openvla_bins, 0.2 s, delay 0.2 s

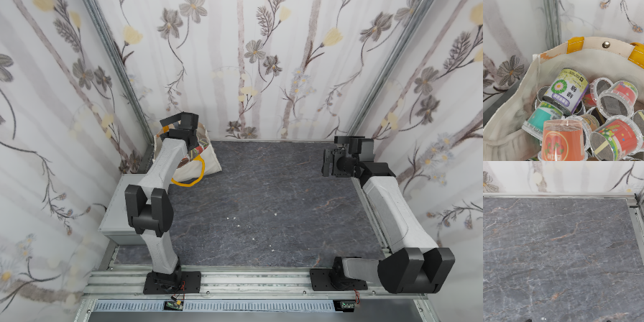R 362 42 821, -1 -14 99, 100 0 1, 74. L -261 -47 889, -51 -8 85, 79 -45 43, 74. Camera 882, 2 -64 -77

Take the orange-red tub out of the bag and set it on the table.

128 128 128 128 128 128 255 128 128 128 128 128 128 255
